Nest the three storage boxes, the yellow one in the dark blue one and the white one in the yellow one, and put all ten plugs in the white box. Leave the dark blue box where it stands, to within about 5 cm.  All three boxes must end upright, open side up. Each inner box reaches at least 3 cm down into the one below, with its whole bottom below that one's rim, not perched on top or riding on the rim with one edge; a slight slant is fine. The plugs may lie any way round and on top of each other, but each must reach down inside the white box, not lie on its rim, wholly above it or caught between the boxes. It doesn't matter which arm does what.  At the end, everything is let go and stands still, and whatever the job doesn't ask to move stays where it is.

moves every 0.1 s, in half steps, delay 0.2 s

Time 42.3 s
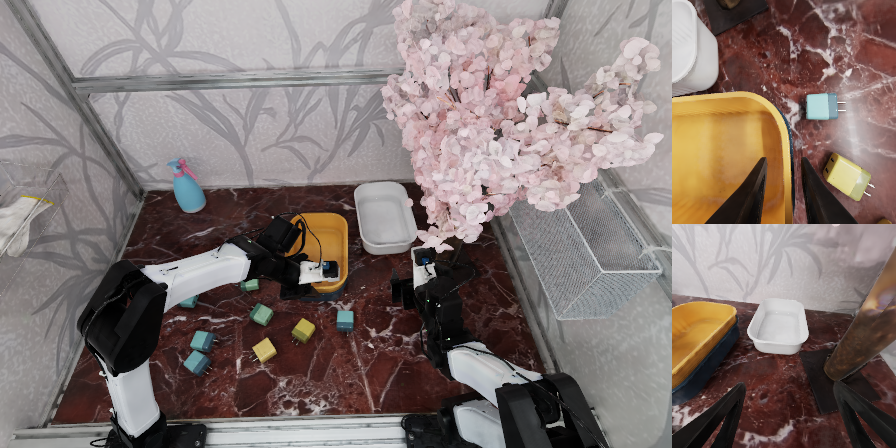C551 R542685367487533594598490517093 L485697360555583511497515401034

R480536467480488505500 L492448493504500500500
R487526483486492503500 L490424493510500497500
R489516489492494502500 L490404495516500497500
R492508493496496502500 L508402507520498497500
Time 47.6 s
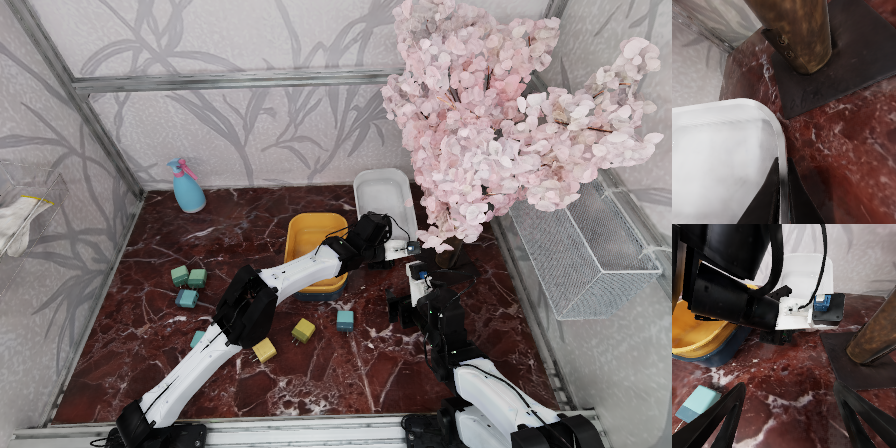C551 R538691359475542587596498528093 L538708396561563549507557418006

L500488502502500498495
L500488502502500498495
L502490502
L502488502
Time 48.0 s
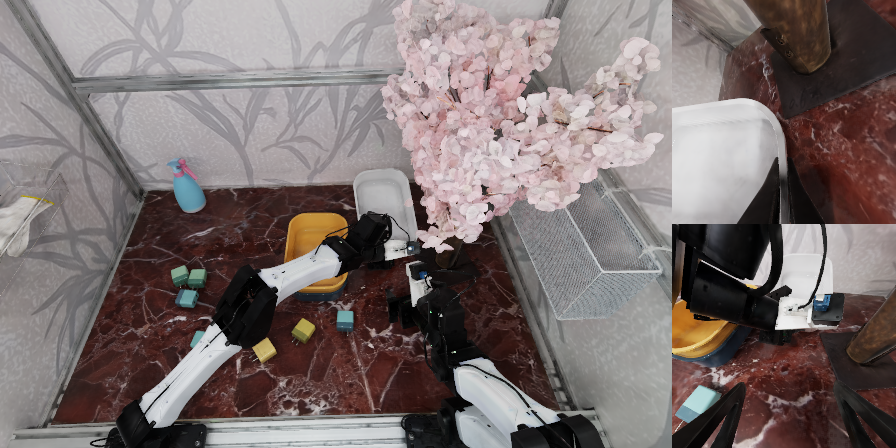C551 R538691359475542587596498528093 L537708396561563548507556418005

L502490502
L502490504
L504490504
L504490504
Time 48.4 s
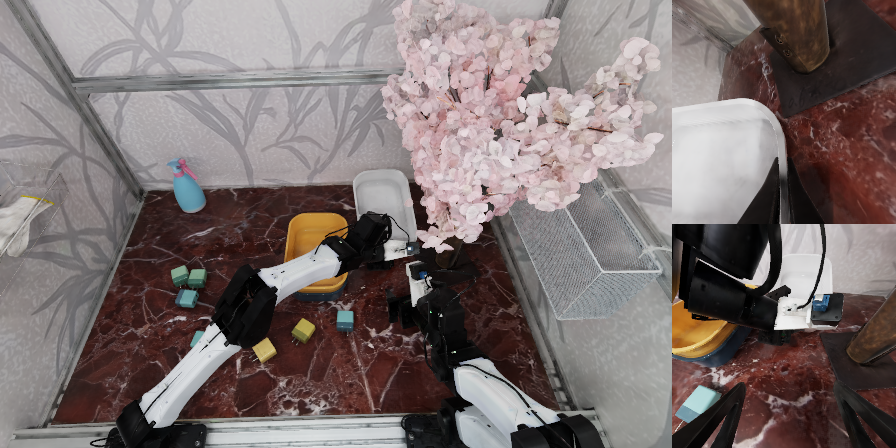C551 R538691359475542587596498528093 L537708396560563548507556418005

L504490504
L504490504
L504490504
L504490504
L504490504
L504490504
L504492504
L502492504
L502494502
L502494502
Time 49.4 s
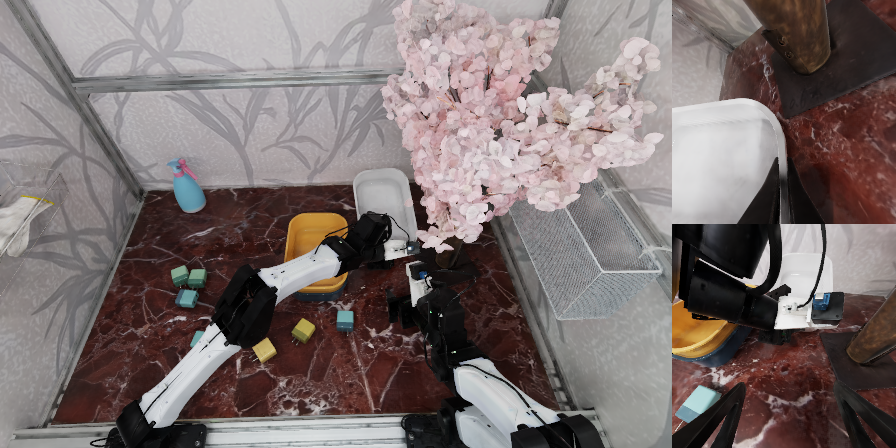C551 R538691359475542587596498528093 L537707396561563548507557418005

L502496500
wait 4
L500482500
L498466498
L496450496
L496438494
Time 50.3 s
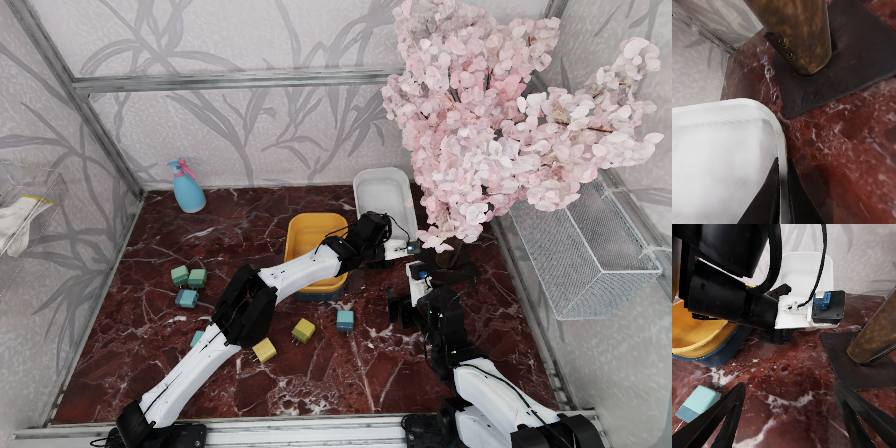C551 R538691359475542587596498528093 L538707396561562549507557418005

L494414492502502494496
L491402491501504490496
L485394485501506486496
L483398479499508486496
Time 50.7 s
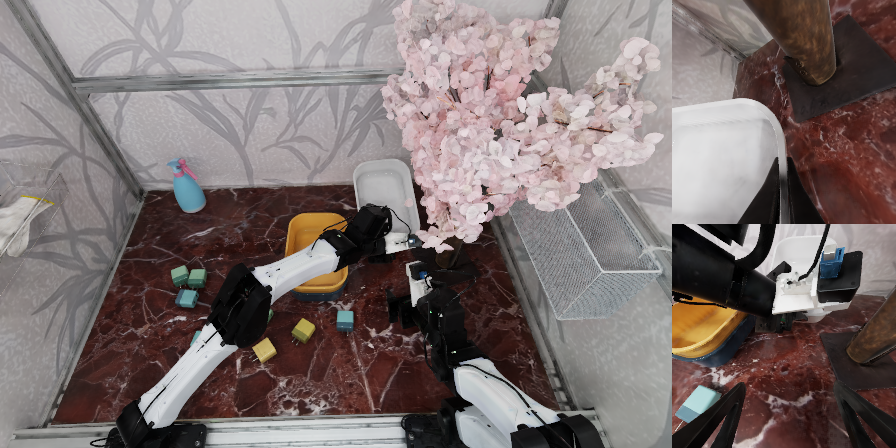C551 R538691359475542587596498528093 L538697396563559550509559419005

L468414474497510484496
L458424473497508484496
L440440464495508484496
L433440460497508482496
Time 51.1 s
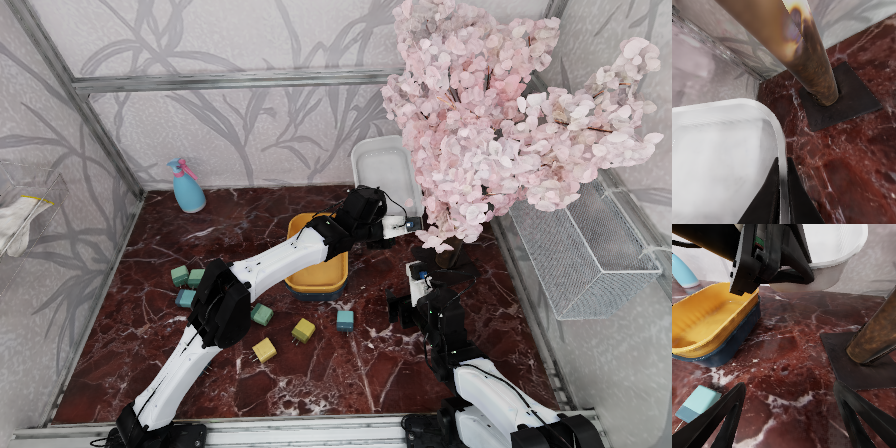C551 R538691359475542587596498528093 L535676393570552550511561421005

L427448452493508488496
L425454449490508495496
L420470445484506503496
L414492439480506507496
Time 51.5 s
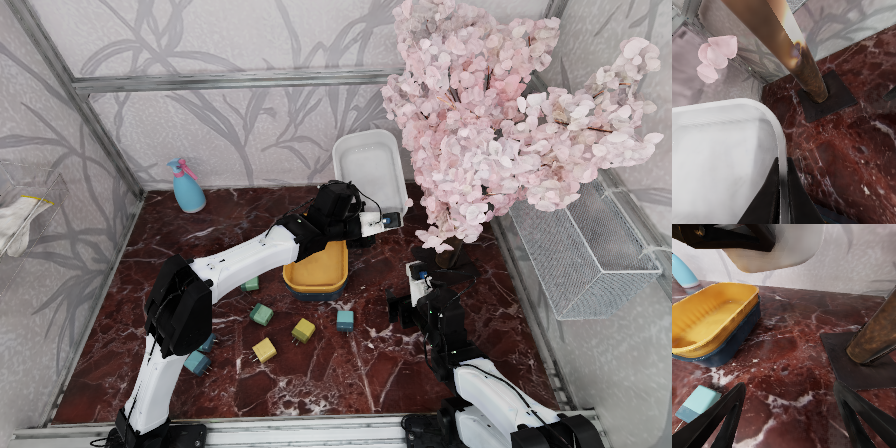C551 R538691359475542587596498528093 L523666386573549547512558420005

L406518434475506514496
L399538430471508518496
L393546427467508520496
L389548421467510522496
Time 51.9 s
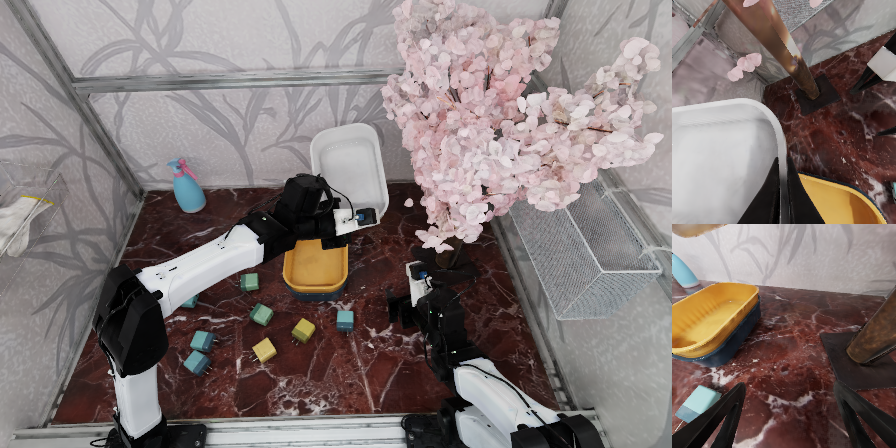C551 R538691359475542587596498528093 L510656378574550545512555418005

L393562419467510522496
L399578418467512520496
L428616434467512520496
L453644451467512520496
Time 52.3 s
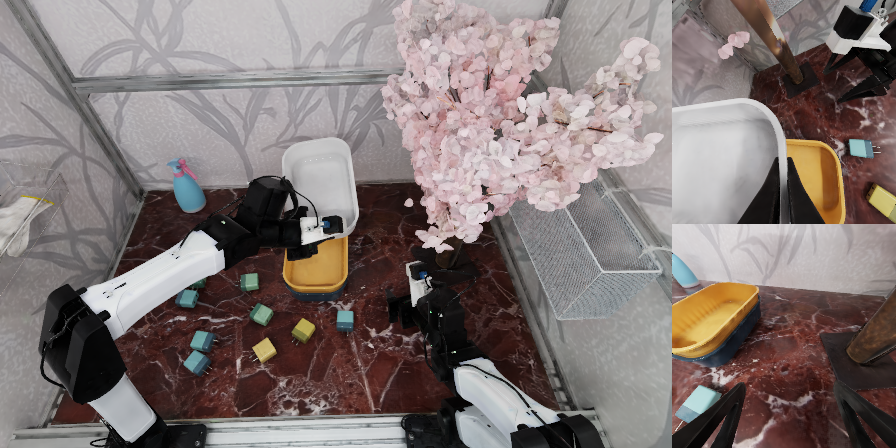C551 R538691359475542587596498528093 L492656368571558539509548412005

L480648469469512520496
L493636480473512516496
L501600492481508511496
L499576492484506507496
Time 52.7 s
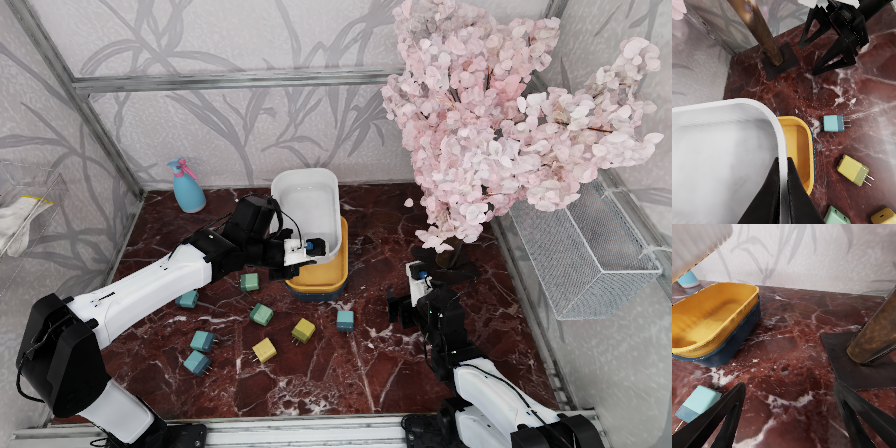C551 R538691359475542587596498528093 L484669362568567530503538408005

L499556492486506505496
L499548492488506505496
L497550490486506505496
L497552490486506505496
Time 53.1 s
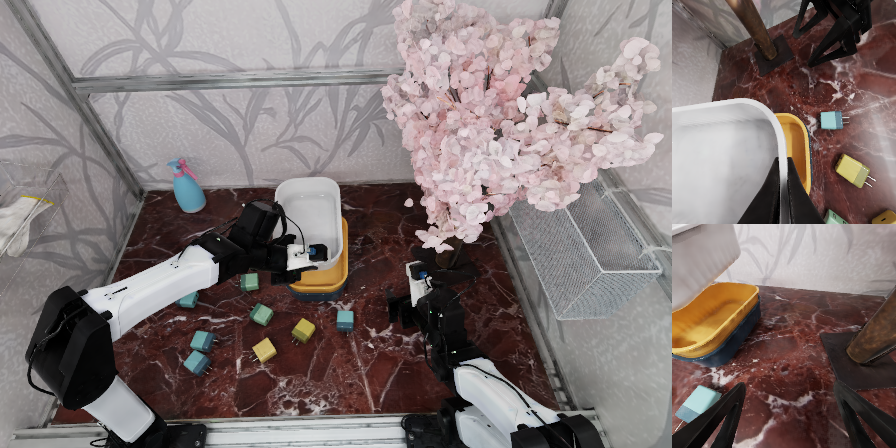C551 R538691359475542587596498528093 L485674362567569528502536407005

L497548490488504505496
L497536490490502505496
L498516494
hold
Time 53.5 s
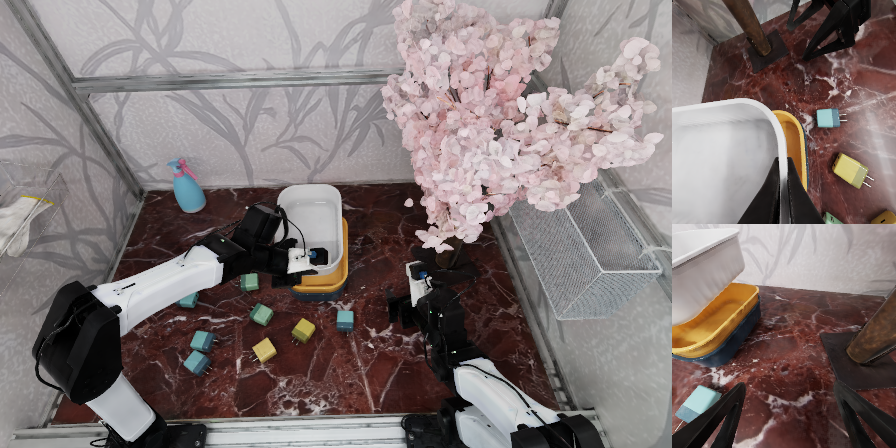C551 R538691359475542587596498528093 L484679361566571524499532405005

hold
hold
hold
L502496502504502502496
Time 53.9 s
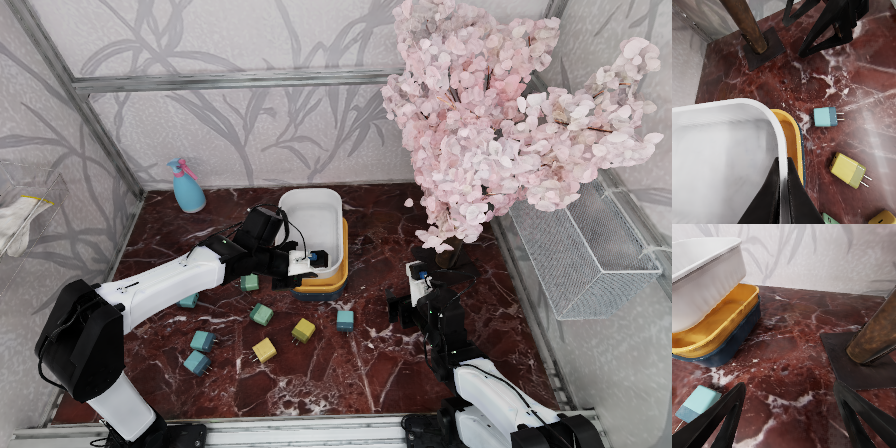C551 R538691359475542587596498528093 L484680361566572522499531405005

L506494502510506501496
L506508504510506501496
L506520504508504501496
L506534504
L506544502
L506540498
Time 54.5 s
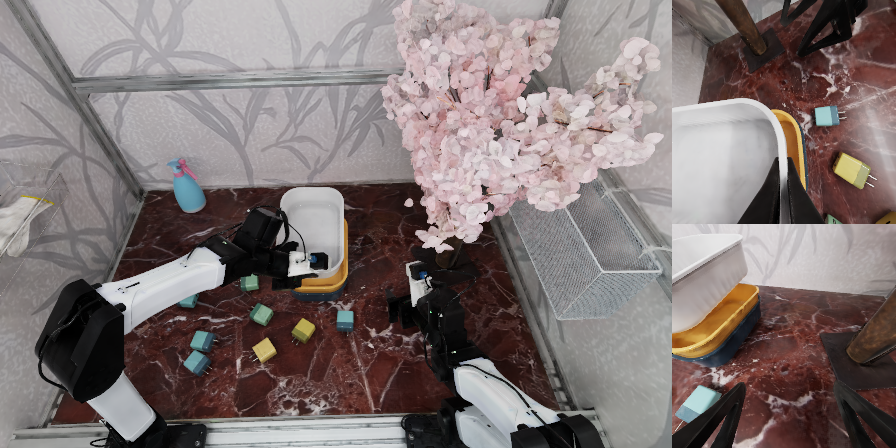C551 R538691359475542587596498528093 L485681361566571523496534406005

L503538490
L501532480
L498526474494496504496
L496522470490496505496
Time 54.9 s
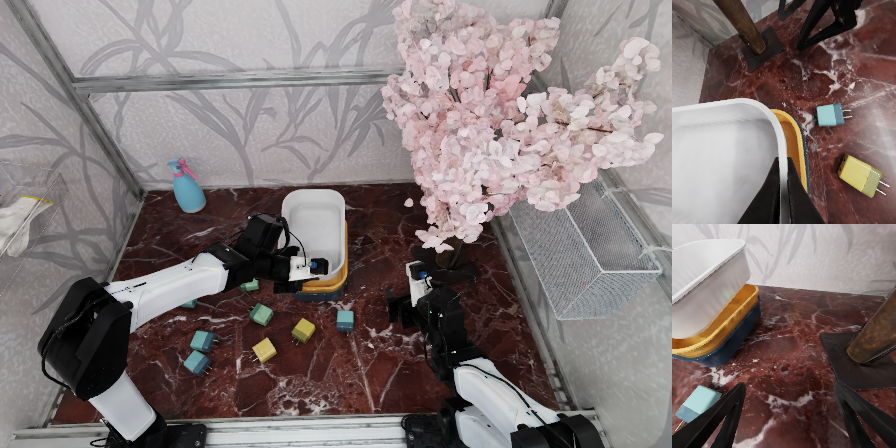C551 R538691359475542587596498528093 L485685361568569524496537407005

L498504476490494503496
L501494482490494501496
L501492482488494501496
L501490482484496503496
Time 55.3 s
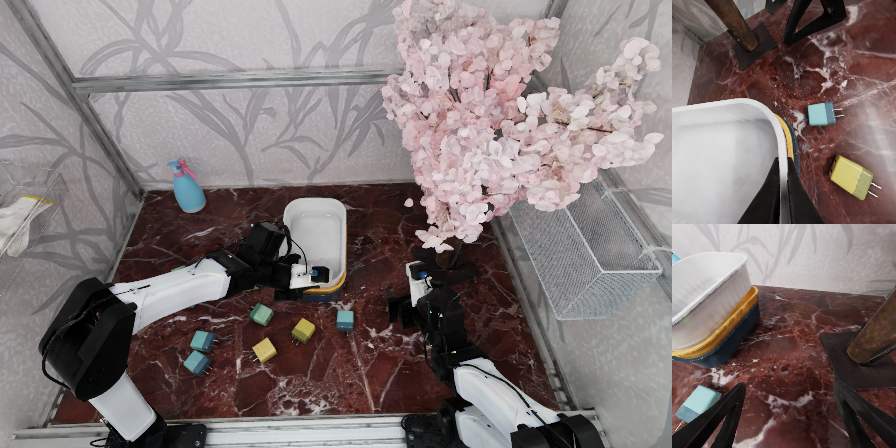C551 R538691359475542587596498528093 L485689358567571522495534406005

L503488484482496501496
L505486488482498501496
L507488492484498499496
L508496496482498501496
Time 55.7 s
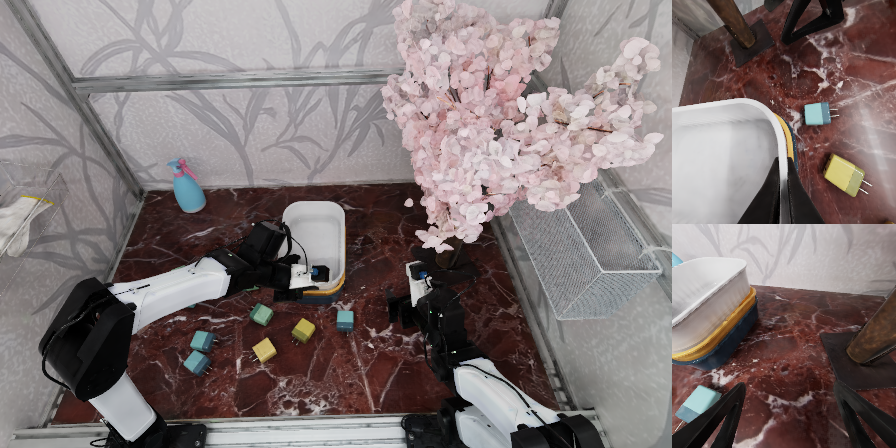C551 R538691359475542587596498528093 L485688357566572519496530405005

L508506498482498501496
L510514501484500501496
L508520503486500499496
L508522505490498499496
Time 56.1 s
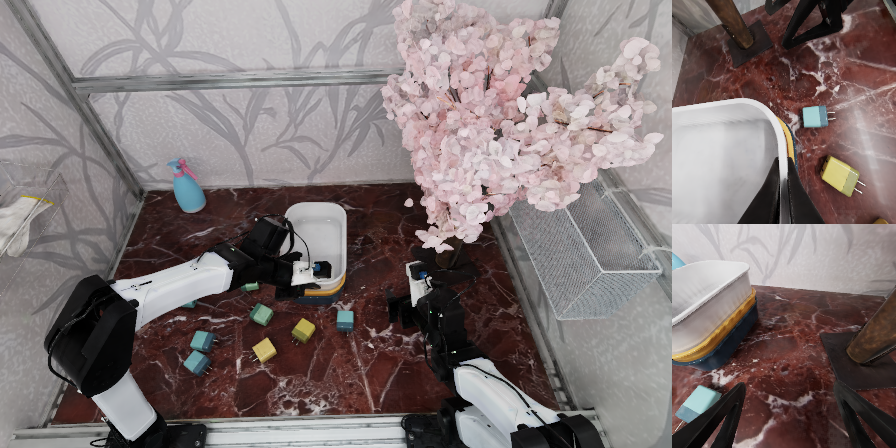C551 R538691359475542587596498528093 L486688357566574516495525403005

L508522507494498498496
L510508507
L508502505
L506500504
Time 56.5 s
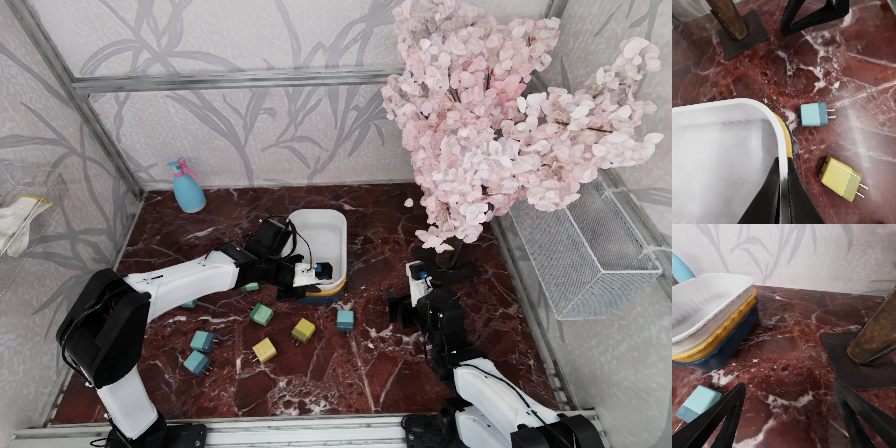C551 R538691359475542587596498528093 L486692358565575513495521402005

L506500504
L506500504
L506500504
L506500504
L504500504
L504500502
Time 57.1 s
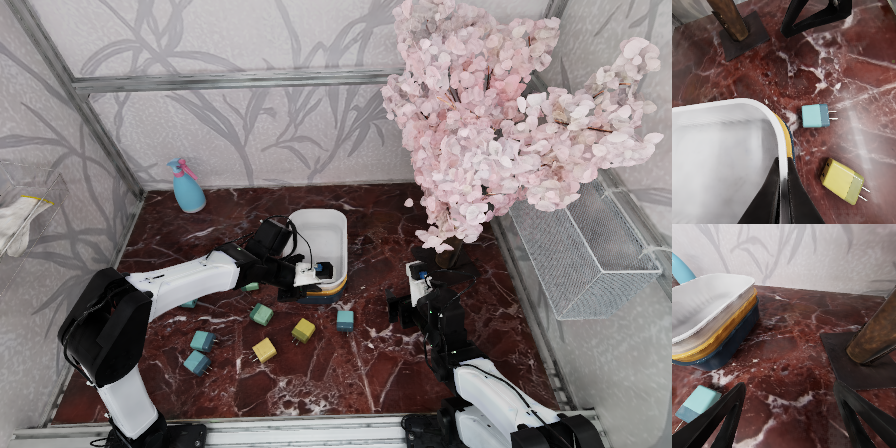C551 R538691359475542587596498528093 L486693358566574513496520402005

hold
hold
hold
hold
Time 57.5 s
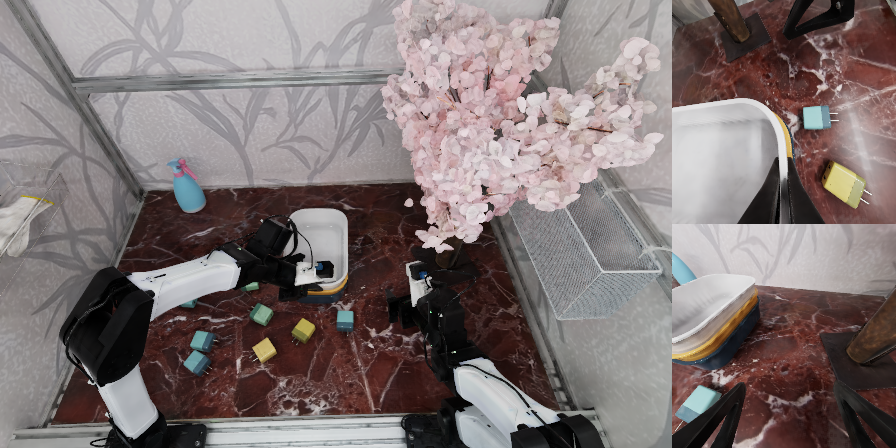C551 R538691359475542587596498528093 L487693358566574513496520402005

R481506491494504500474 L500500498500500500531
R465510484490508499474 L498500500498500500531
R448516475484514499487 L494478496498500502520
R450516475480524499500 L492456493
R450514477478534499500 L483422489494498506500
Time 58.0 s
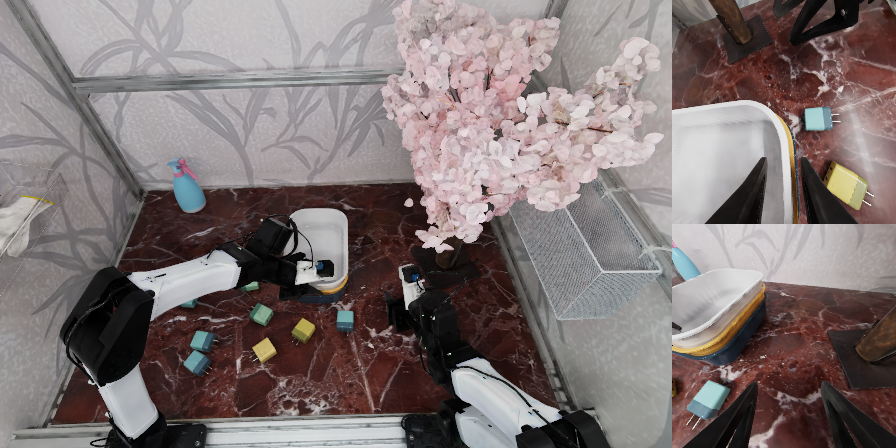C551 R532693356473545585595498531067 L487692359567573513496521402034

R448514477476540498500 L477396485493496510500
R444520471474546498500 L457388485491494513500
R442522468474550496500 L439396486489492515500
R446524463474552496500 L405446490485490521533
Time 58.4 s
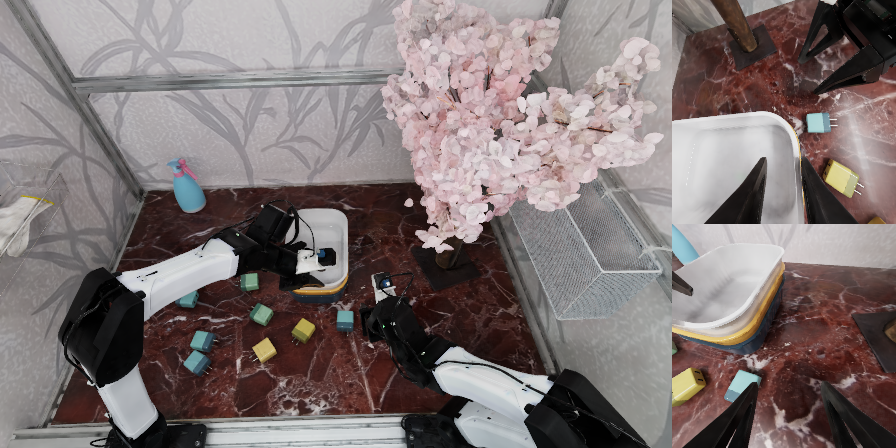C551 R518696350478557579596500526067 L488681361566574513496520402034

R450524463476552494500 L384490497482490525533
R472526470482544495500 L362538505480490529518
R488528475486536493500 L354562509482492529500
R513520483494528492500 L355580513484492527500
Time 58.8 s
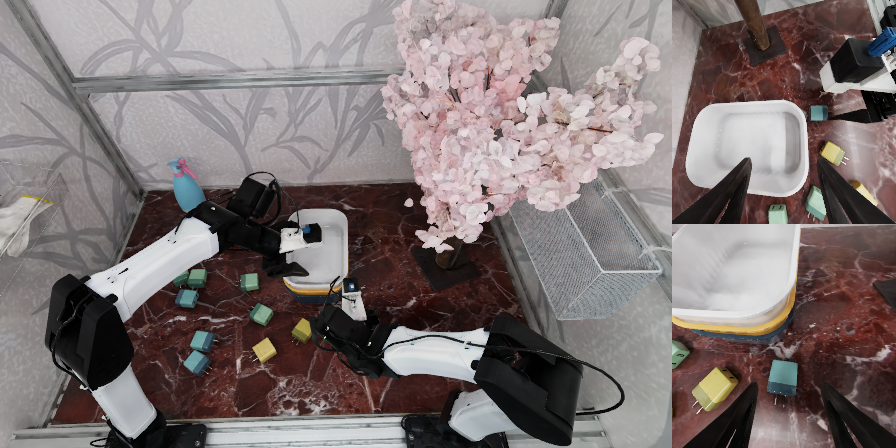C551 R503701345491569572599501510067 L478670364561578514502516401066

R515506491498518492500 L359602513482494529500
R516494499502512496500 L362618511478496531500
R510490503504508496500 L364622511476496530500
R508488503506506496500 L376612506478498527500
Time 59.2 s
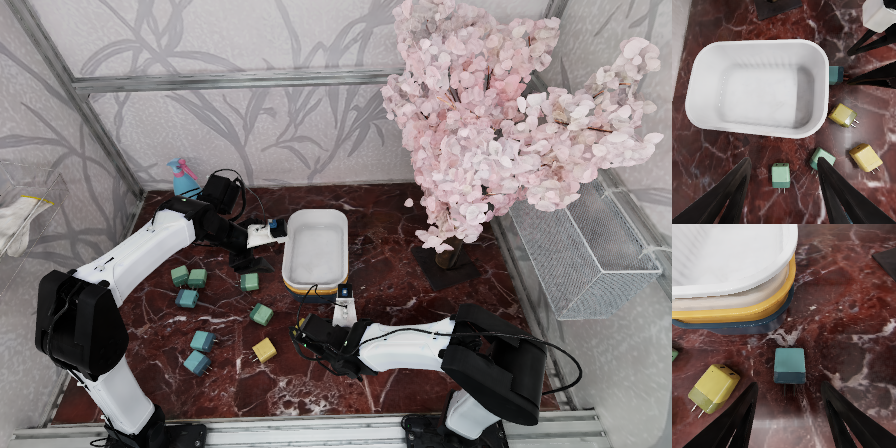C551 R502705342500574568600501499067 L456679371552584515510511401067

R506488504506504494500 L388602499480498525500
R504490504504502496500 L425588489485502521500
R502494502 L457582479487504517500
L478558473489506513500
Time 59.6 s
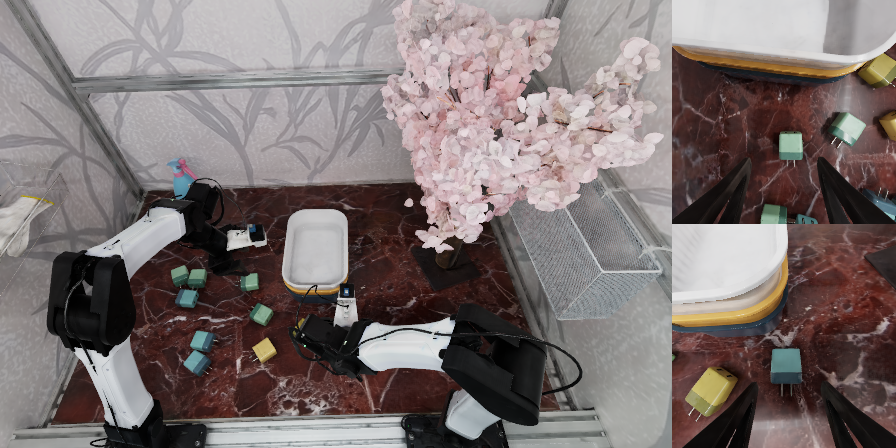C551 R502704342502573569600500497067 L438694377542590511515505401067

L485538477491504509500
L489524479492504506500
L491518477492504506500
L492518474492504504500
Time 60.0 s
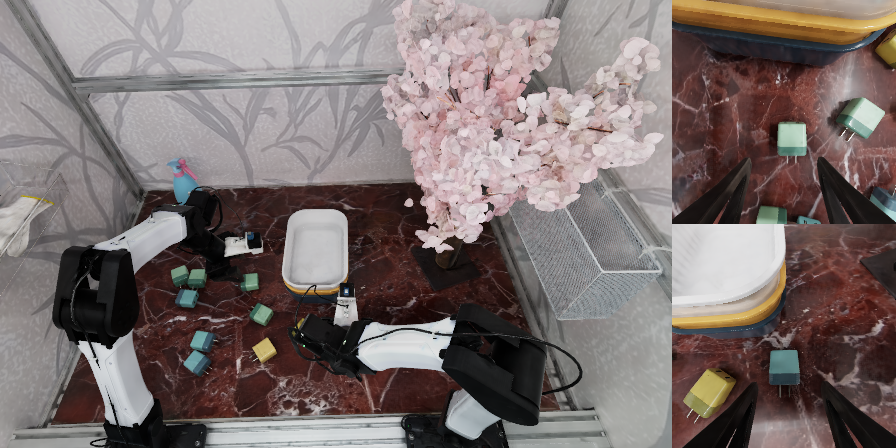C551 R503704342504572569600498496067 L435700377539592509515503401067

L490518473490504505500
L492516474492504504500
L495510480494502504500
L497506486
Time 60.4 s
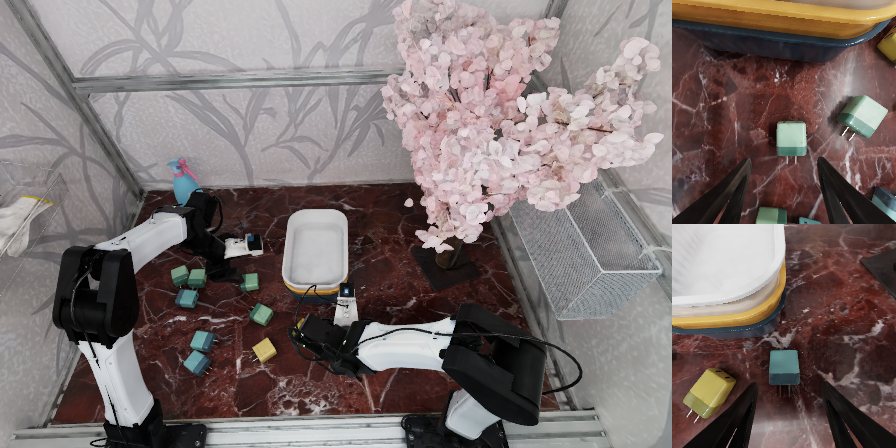C551 R503704342504572569600498496067 L434702377538592508514503401067

L498500492
L500496496
L500496498
hold
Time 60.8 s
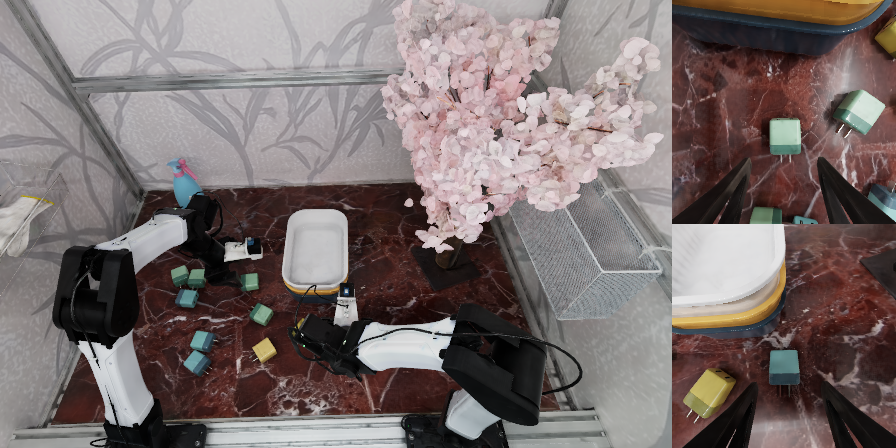C551 R503704342504572569600498496067 L434703375536593506513501401067

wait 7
R501524512 L510520501
R500548526502498500500 L520544503
R502570536 L526564506
R510584537 L533574514
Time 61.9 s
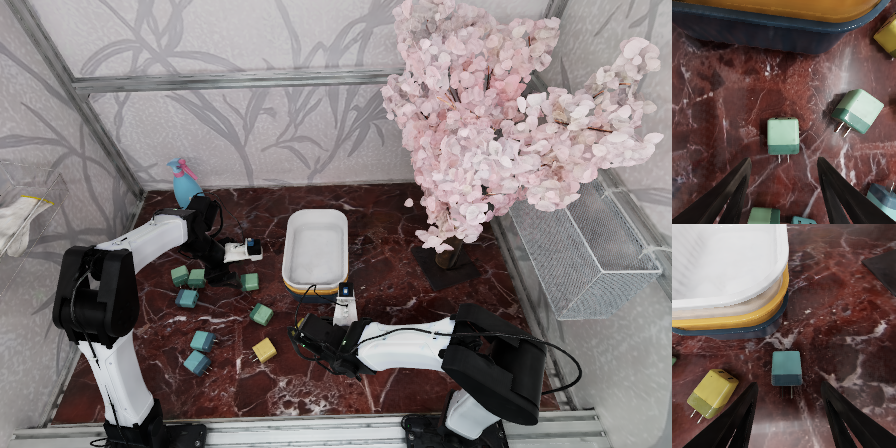C551 R502704343502572570600500497067 L434704374536593505513500401067

R508558526 L523560517
R501530514 L511542517
R498510504 L503520516502494500500
R504510498 L501514514
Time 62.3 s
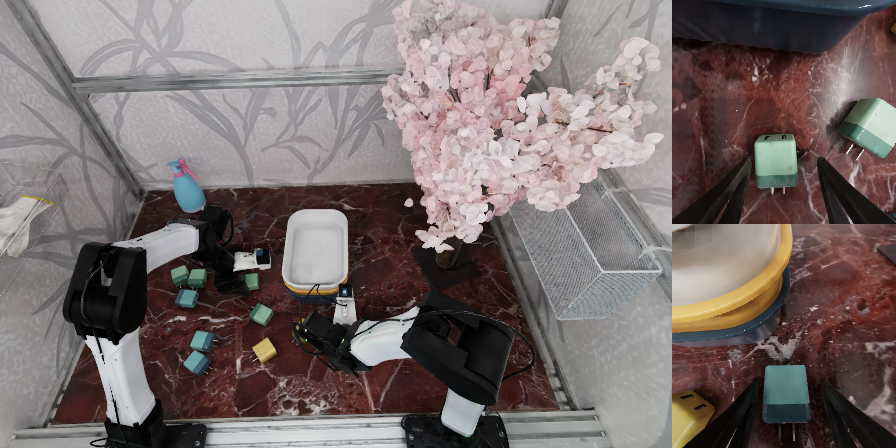C551 R503714348504571570600498496067 L438712373536593504512500401067

R510512495 L501514510
R514514493 L501514508
R512512493496498496490 L500512506498496500490
R508508494496498498490 L498510504498498500490
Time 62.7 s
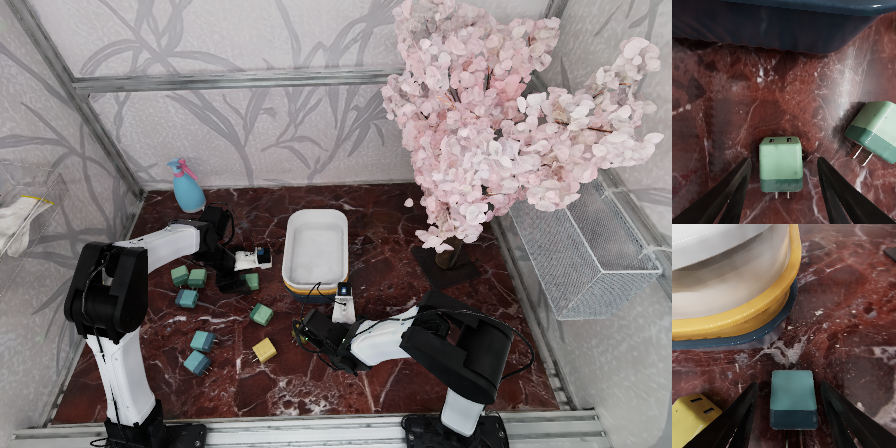C551 R502714349502571571600500497067 L438712374537593506513502401067

R504502498498500498460 L498504504500498500460
R502500500500500500460 L500498504500500500460
R502498500500502500460 L502496504502500500460
R502498500500502500460 L502496502500500500460
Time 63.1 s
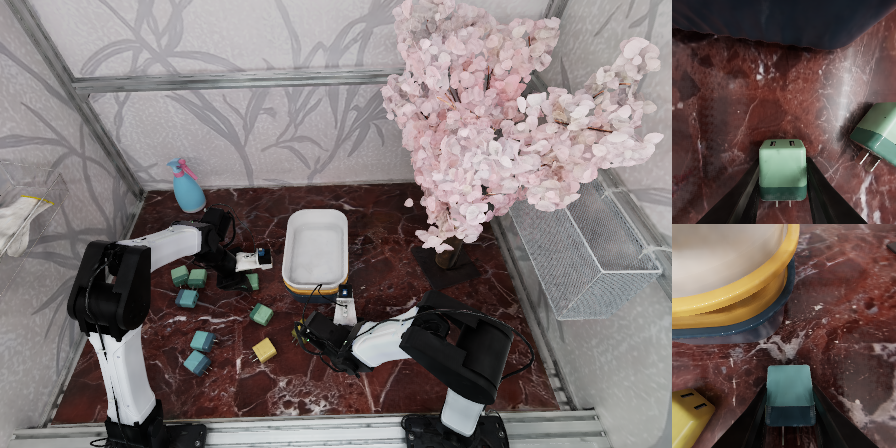C551 R502715348502572570600499499041 L438714375536593505514500401041

R502498500500502500460 L500496502500500498460
L500496504502500500460
L500496502
L502496502
L500496502
L500496502
L500496502
L500496502
L500496502
L500496502
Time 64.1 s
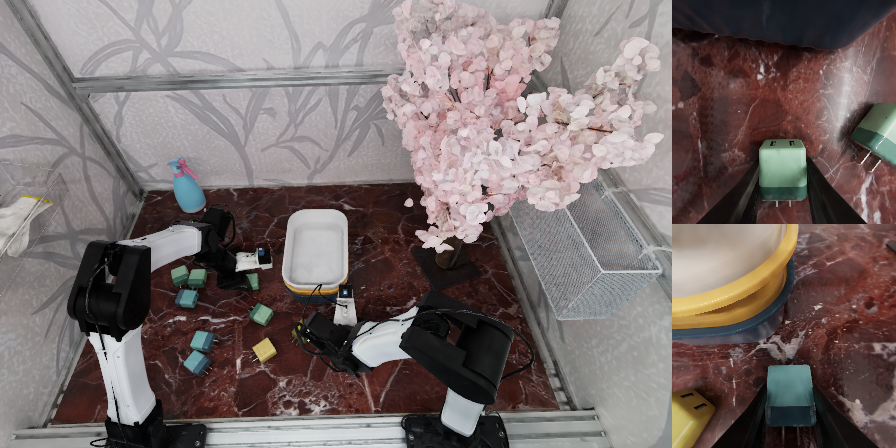C551 R502715348502572570600499498041 L438714375536593506514500401041

L500496502
L500496502
L500472502
L498448500
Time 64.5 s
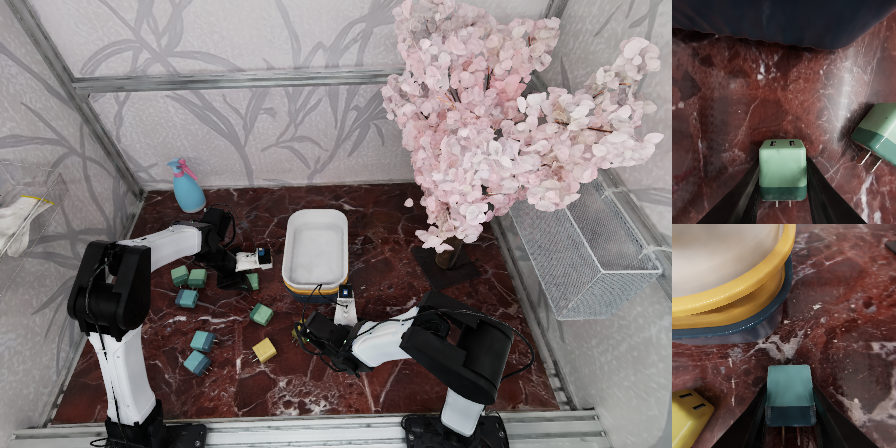C551 R503715347502572569600499498041 L438714375536593506514500401041

L498404500500478498490
L496370494500456498490
L499344492500436498490
L503340492496424498490
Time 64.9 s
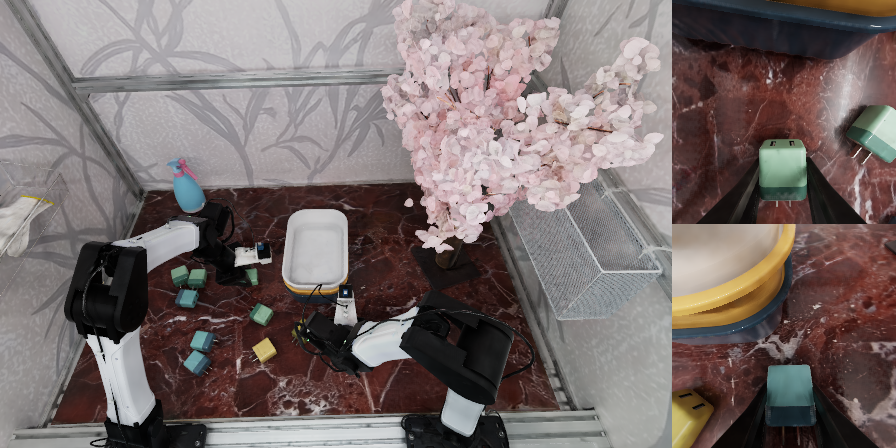C551 R503715347502572569600499498041 L438707376536593508519501402041

L530358496494420496490
L546378497490418497490
L576414505488416497490
L593438514488412497490
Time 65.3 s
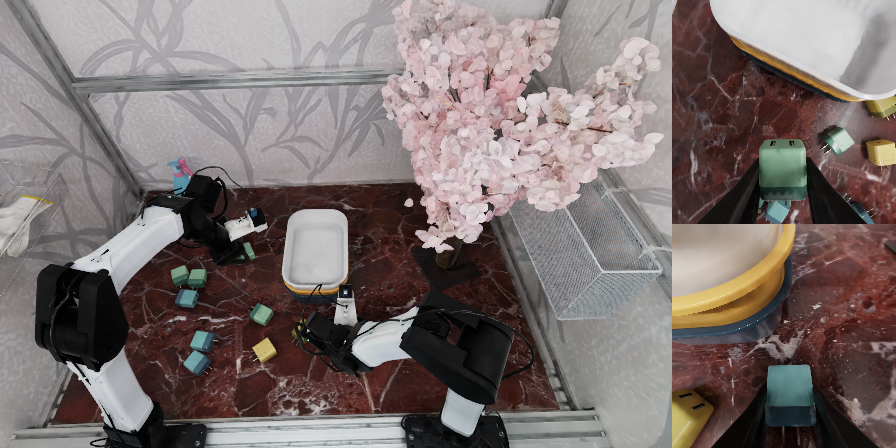C551 R503715347502572569600499498041 L441682378532592523549505413041

L606478525488408497490
L608516533484406499490
L596554536484406501490
L585568539488406501490
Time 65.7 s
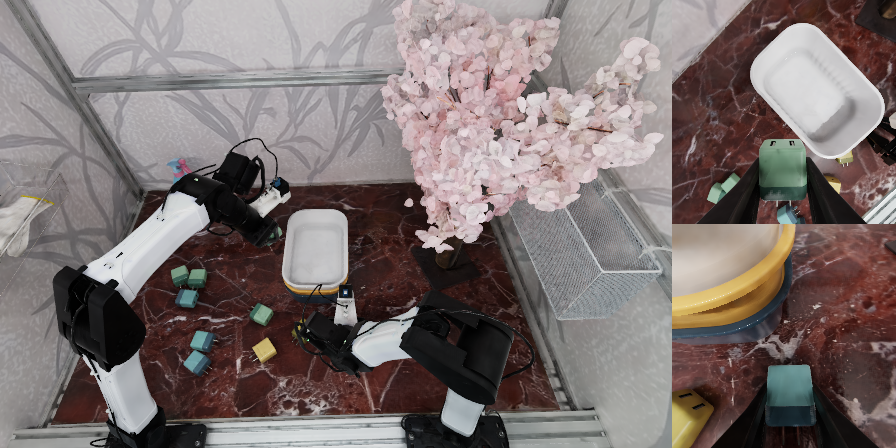C551 R503715347502572569600499498041 L461668381526591534577502436041

L554588535492410502490
L532600534496414502490
L504612528498428504490
L494614526502442502490
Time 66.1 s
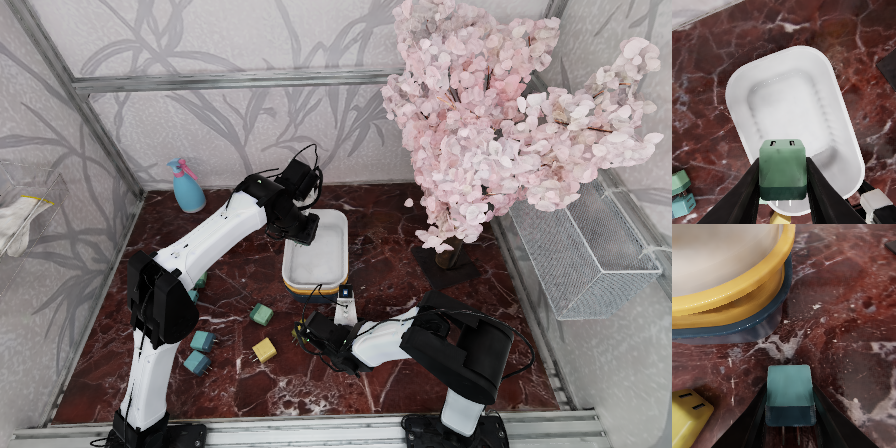C551 R503715347502572569600499498041 L478678386513593535595498470041

L490596529504462502490
L492584525506476502490
L495558522506486502490
L493540516504492504490
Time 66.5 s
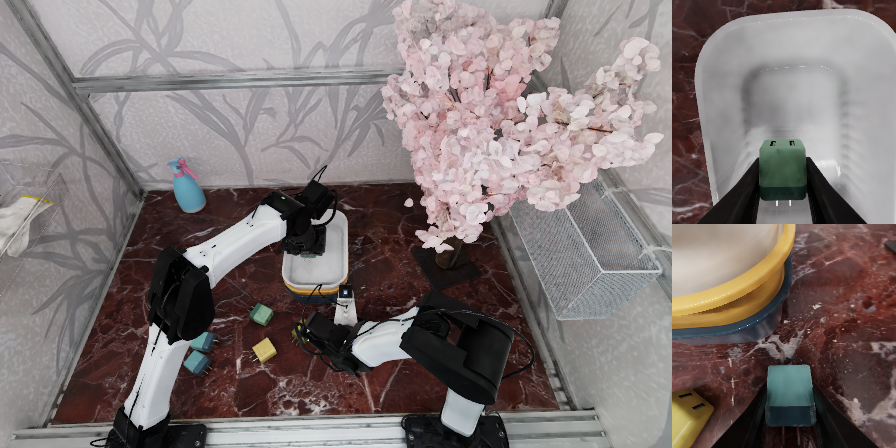C551 R503715347502572569600499498041 L479693387503594535600499494041

L493526516504494504490
L491524513502496506490
L489524511502496506490
L489526509501496508490
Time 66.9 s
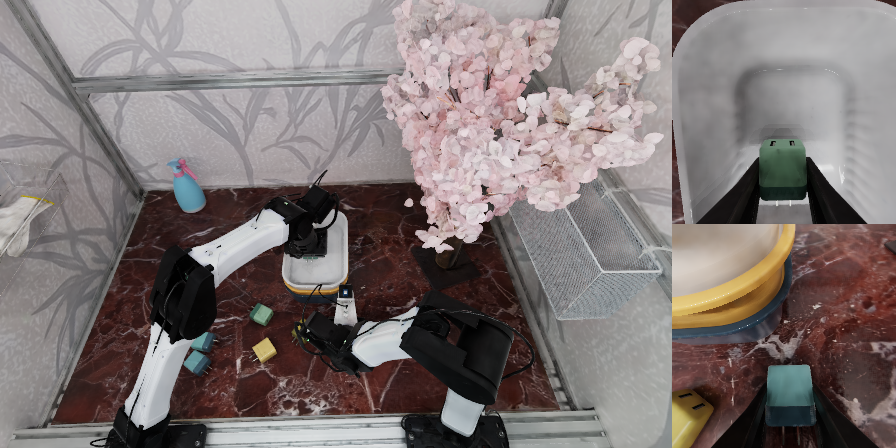C551 R503715347502572569600499498041 L480696388504593536600497497041

L488524507500496506490
L490518503500496506490
L492508501
L496500500
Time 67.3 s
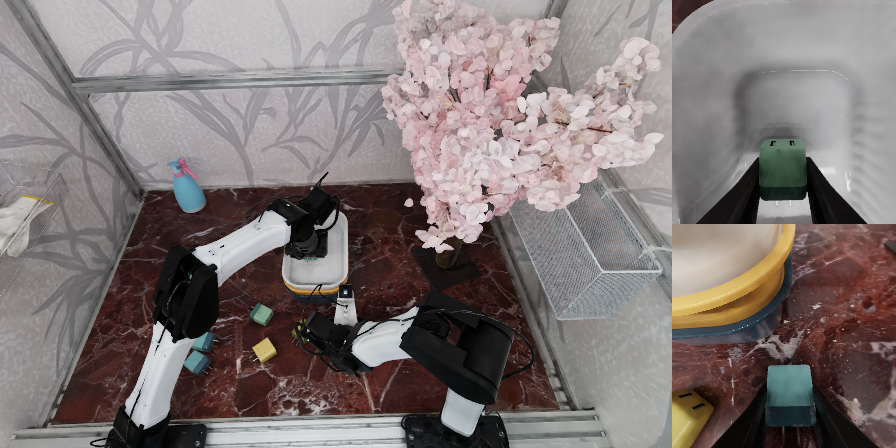C551 R503715347502572569600499498041 L479699389501593537600500498041

hold
hold
hold
L500496498
